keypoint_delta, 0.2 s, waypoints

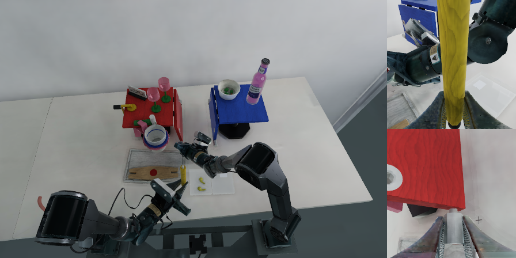R -42 868 476, -56 48 67, 68 73 4, 18. L -28 774 272, 61 26 75, 77 0 -64, 17. Camera 916, 1 84 54, 100 -1 0

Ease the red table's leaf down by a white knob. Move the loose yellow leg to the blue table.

R483501499516516503492488502 L502499499488500511514500489
